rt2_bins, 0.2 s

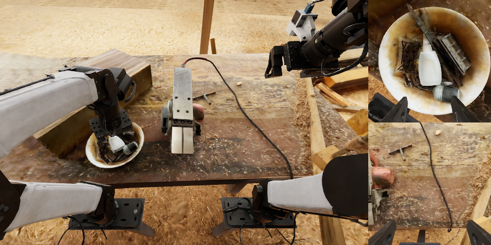R 276 -275 318, 49 0 -87, 0 -100 0, 95. L 213 231 119, 10 24 -97, 59 -80 -14, 58. Camera -85 1 561, 63 -1 -78, -1 -100 1

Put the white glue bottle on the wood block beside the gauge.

0 128 128 128 128 128 128 0 128 126 122 129 127 130 99
